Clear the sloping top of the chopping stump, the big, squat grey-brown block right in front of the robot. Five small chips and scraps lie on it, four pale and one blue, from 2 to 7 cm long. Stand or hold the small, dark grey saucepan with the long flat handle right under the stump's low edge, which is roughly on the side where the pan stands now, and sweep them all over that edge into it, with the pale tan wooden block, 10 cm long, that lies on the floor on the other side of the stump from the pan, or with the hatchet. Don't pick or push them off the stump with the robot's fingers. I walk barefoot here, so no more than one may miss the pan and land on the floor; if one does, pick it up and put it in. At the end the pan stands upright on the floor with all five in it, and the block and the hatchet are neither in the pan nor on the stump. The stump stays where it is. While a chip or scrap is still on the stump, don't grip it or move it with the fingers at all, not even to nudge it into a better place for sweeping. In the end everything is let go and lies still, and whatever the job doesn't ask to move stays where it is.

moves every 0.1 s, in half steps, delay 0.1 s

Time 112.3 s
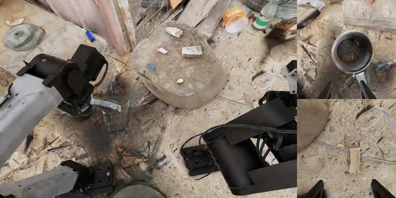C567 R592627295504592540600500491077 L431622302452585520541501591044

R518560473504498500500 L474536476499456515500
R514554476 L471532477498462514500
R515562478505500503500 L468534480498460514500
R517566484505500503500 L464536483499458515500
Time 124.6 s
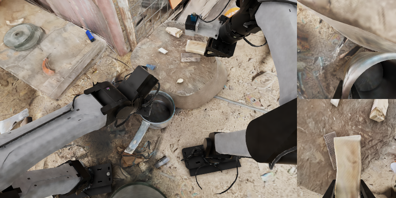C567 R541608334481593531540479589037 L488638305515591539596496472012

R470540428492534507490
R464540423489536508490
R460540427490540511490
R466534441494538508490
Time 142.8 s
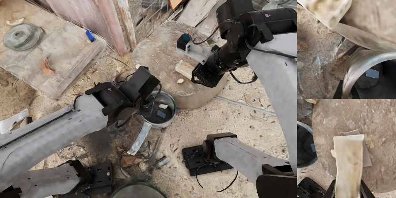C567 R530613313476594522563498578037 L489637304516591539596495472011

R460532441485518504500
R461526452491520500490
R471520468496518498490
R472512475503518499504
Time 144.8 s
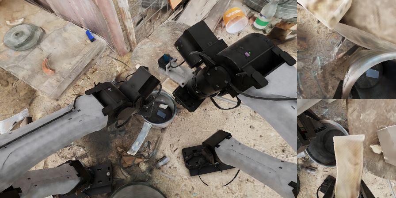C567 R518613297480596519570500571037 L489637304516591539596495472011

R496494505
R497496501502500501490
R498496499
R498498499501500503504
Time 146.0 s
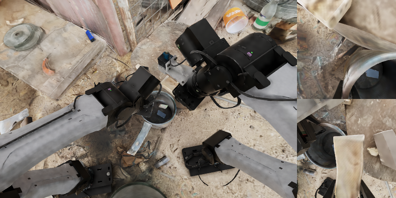C567 R518612299479595522569498573036 L489637304516591539596495472011

R547506532500452469490
R548508534498456472490
R547502536498462477490
R541498540498474486490
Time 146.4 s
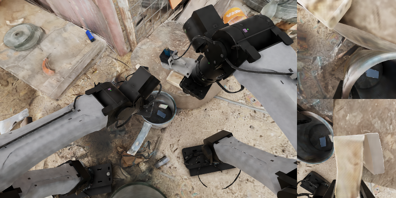C567 R526612307489597520555489583036 L489637304516591539596495472011

R535498542498480490490
R532496540496486494490
R527496540496488498490
R528492547496490500490
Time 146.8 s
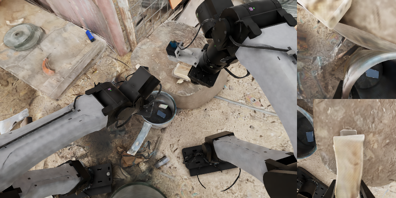C567 R531611314493598519551487585036 L489637304516591539596495472011

R528492549496490500490
R524492547495490502490
R512498526495490502490
R508498520494492504490
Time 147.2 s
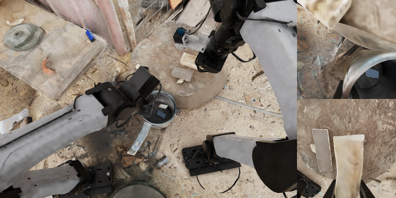C567 R537609324494598520550486586036 L489637304516591539596495472011

R506498516494492504490
R508498520494494504490
R508502515494496504490
R507504508491496505490
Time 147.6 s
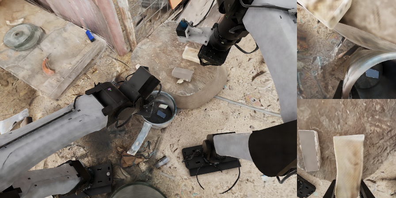C567 R539608328494598521548485586036 L489637304516591539596495472011

R505502507493496505490
R504502506493496505490
R502504505491496505490
R501506503491496505490
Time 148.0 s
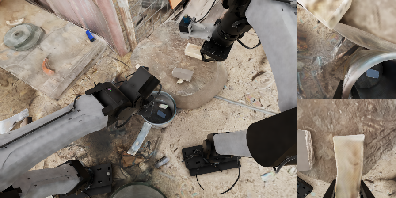C567 R540607331493598521548485586036 L489637304516591539596495472011

R501506498491496505490
R499508493491496505490
R496506489492496503490
R495508491492498503490
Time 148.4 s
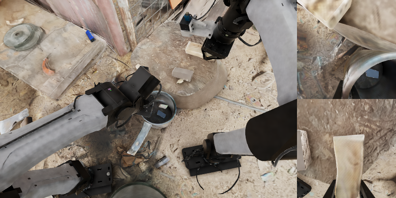C567 R541607332493598521548485587036 L489637304516591539596495472011

R496508489491498505490
R496508489491498505490
R495506491492498503490
R496504494
R497502496
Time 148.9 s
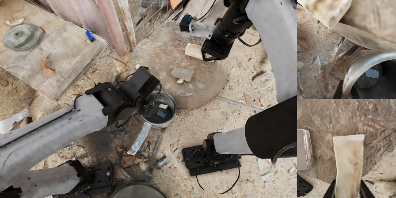C567 R540608331492598518547488587036 L489637304516591539596495472011

hold
hold
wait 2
R494514484497502505490
R490528466493504510490
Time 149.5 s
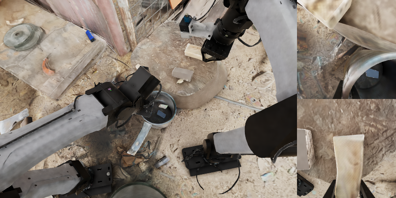C567 R540608331491598517547489588036 L489637304516591539596495472011

R485536457490504511490
R485530457491504509490
R486516473497506507490
R487510480499506506490
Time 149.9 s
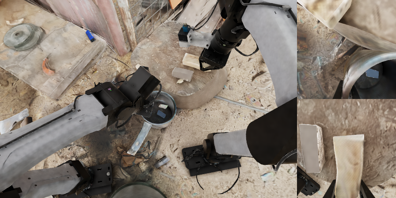C567 R538613324487599510548498588036 L489637304516591539596495472011

R490508484500504504490
R490506484
R489506481
R486506478
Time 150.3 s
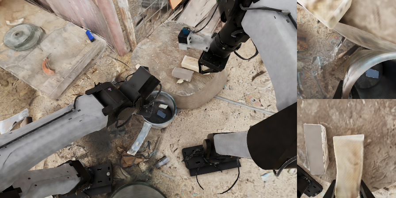C567 R538614323486599510549498587036 L489637304516591539596495472011

R484506477
R484506477
R486506478501504503490
R487506476501506503490
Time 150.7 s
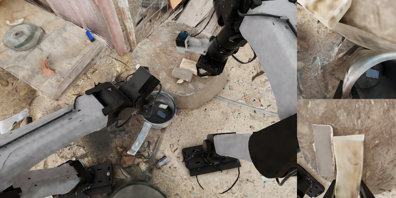C567 R536615320486599509548499587036 L489637304516591539596495472011

R487506476502508501490
R485506475504510502490
R486506478504510502490
R490506480504510502490
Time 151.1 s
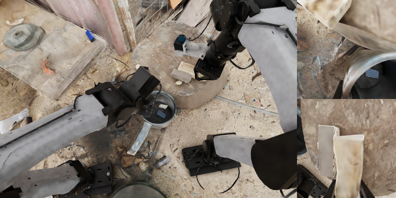C567 R534615317485598510550499586036 L489637304516591539596495472011

R492504485502510501490
R492508485502508501490
R491508482500508500490
R492510480500508500490
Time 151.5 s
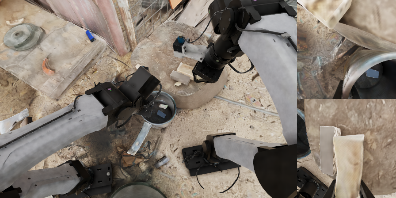C567 R533615316485598512554498584036 L489637304516591539596495472011

R493508483
R497508488
R498508490
R500508491
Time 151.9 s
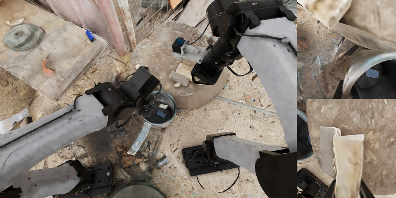C567 R532615315485598512555498583036 L489637304516591539596495472011

R500508491
R500508491
R500508491
R499506493
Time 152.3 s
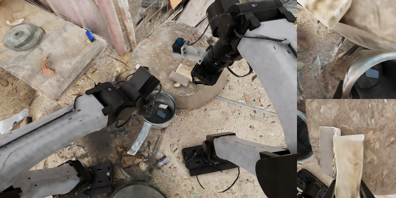C567 R532615315485598513556497583036 L489637304516591539596495472011

R499506493
R499506493
R499504493
R499504493
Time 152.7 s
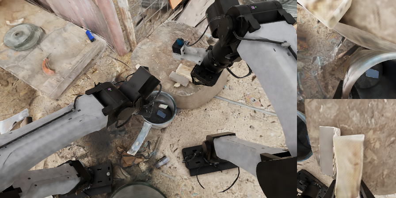C567 R532616314486598514557497582036 L489637304516591539596495472011

R499504493
R499504493
R499504493
R501504494
R500504496
R500502496
R500502496
R500502496
R500502496
R496504489
R493504483497502501490
R489506477497504501490
R484508472497506501490
R481510466494506504490
R484502479500510504490
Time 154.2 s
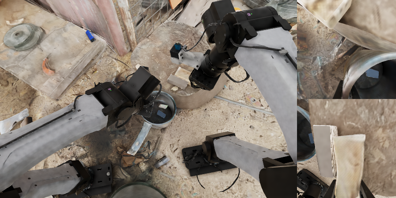C567 R530618310487598512556498583036 L489637304516591539596495472011

R484496483505512504490
R485494486505512504490
R484494488507514503490
R486492493509516504490
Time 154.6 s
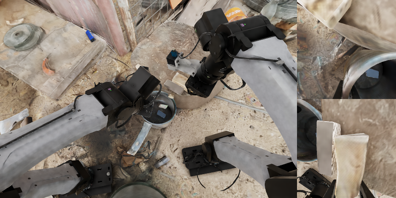C567 R528619306486599510558500581036 L489637304516591539596495472011

R483492494509516504490
R484490497512516503490
R480490499513514504490
R482490500513512504490
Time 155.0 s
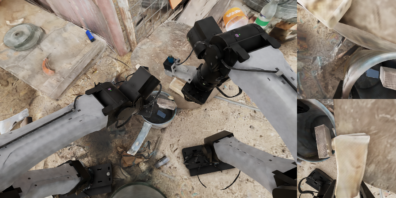C567 R525620300487599508560502580036 L489637304516591539596495472011

R480488504516512503490
R480488506516512503490
R479488507516512503490
R480486510518512504490
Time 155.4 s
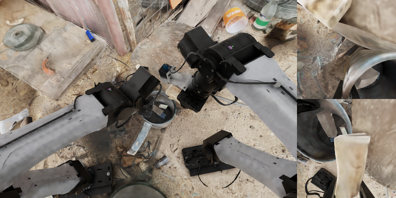C567 R522621296487599506560503580036 L489637304516591539596495472011

R483478516518512504490
R485468522520512505490
R497448539526512501490
R503426553531510500490
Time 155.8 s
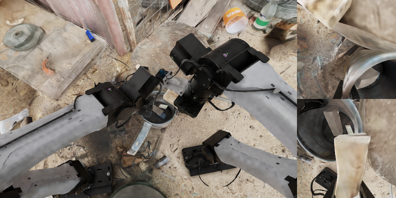C567 R521621292489599505560503580036 L489637304516591539596495472011

R502428556531510500490
R500448551528508502490
R501470540521508501490
R500474538521508503490
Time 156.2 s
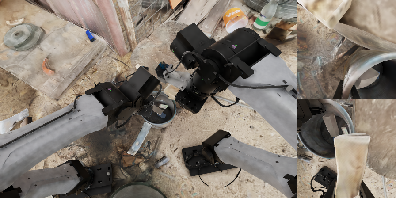C567 R521616295490599510561498579036 L489637304516591539596495472011

R497474539522508504490
R494474539522508506490
R491474538521506508490
R490478531517504506490
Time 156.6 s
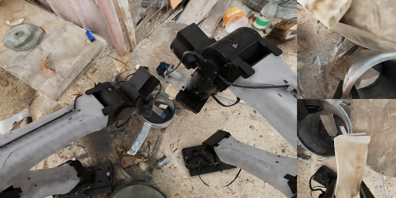C567 R522615296491599512561496579036 L489637304516591539596495472011

R494486522511504505490
R497492510507502503490
R500496504
hold
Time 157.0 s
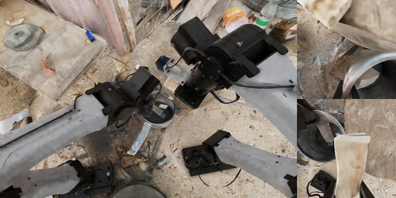C567 R521612299489598519563492577036 L489637304516591539596495472011

hold
hold
hold
R507498528497504496490
R513494555497506492490
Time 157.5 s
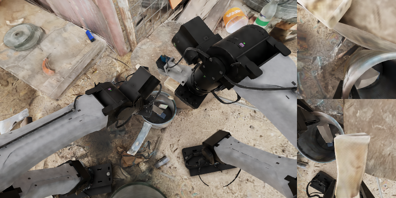C567 R521612300489597519564492576036 L489637304516591539596495472011

R514492567497506492490
R493498570496504489490 L501500498500496500490
R475504570497504488490 L504500497500492500490
R468500567499504488490 L503500499500490500490
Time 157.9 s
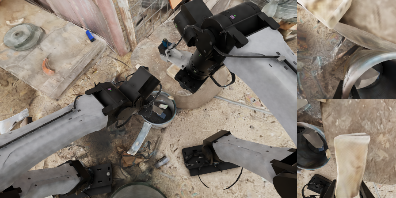C567 R522611311495598517568491572036 L489637304516591539596495473011

R455504565499508488490 L502498496500484500490
R447508559499510488490 L501496494502480501490
R443510554499510488490 L501494494502478501490
R449518546499510488490 L500492491502474501490
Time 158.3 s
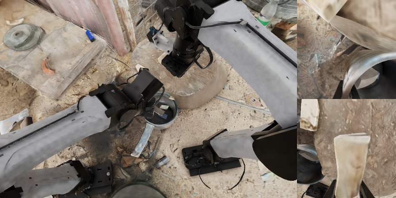C567 R513611322500599517570487571036 L490638303514591539597494478011

R460524536498510490490 L496492494501474503490
R471526528498510490490 L495490496503474504490
R476524522499508493490 L496486500504476502490
R482516514499504493490 L495482506505480503490
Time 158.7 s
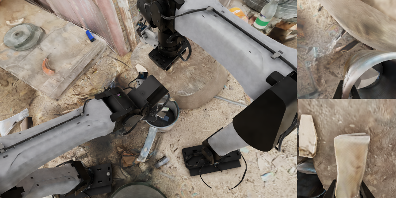C567 R508614328504598517572485568036 L491640300511592538599494486011

R488510506 L498476504508474502490
R493506501 L502476501508472502490
R496506498 L502478501507472503490
R497508496 L498480499507470503490
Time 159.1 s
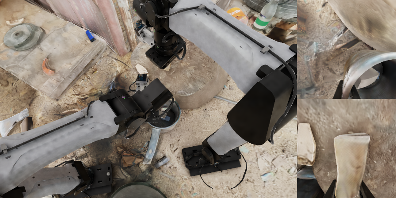C567 R507615330505598518573484566036 L492639298508592538600493496011

R497508496 L494480499508468506490
R499506497 L488480503510470507490
R501504498 L487480505510472507490
L486480506510474507490
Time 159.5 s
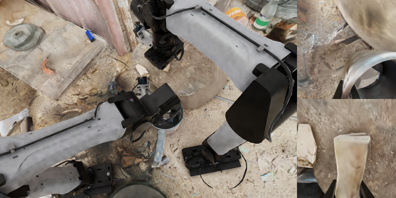C567 R506616330506598517573484567036 L494639295505592538599492507011

L484478510511480510490
L485478513511486510490
L481478515513490511490
L481480517513492511490
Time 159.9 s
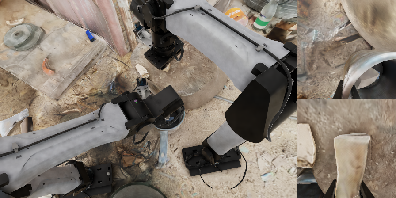C567 R506616330507598517573484567036 L494639295503593537599492512011

L481480517513492511490
L481480517513494511490
L483482516511494510490
L487486514509496509490
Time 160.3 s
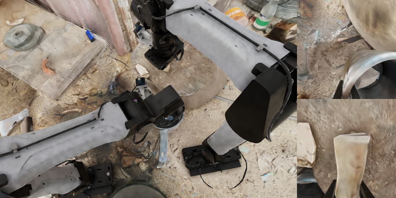C567 R506616329507598517573484567036 L493638295501592539599493514011

L490490511508498506490
L494496508506498505490
L497498507
L497498505
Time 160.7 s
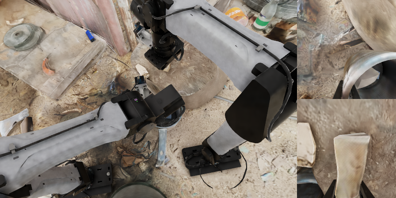C567 R506616329507598517573484567036 L492637296498591541599496514011

L499498506
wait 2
L501494503
L501488503
L501482503
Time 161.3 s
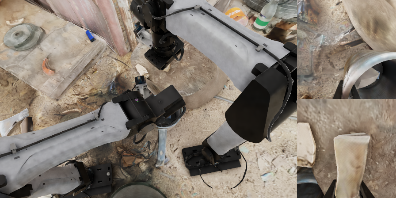C567 R506616329507598517573484567036 L492637296497591542599496514011

L501478503
L504476502
L504476502
L504478502
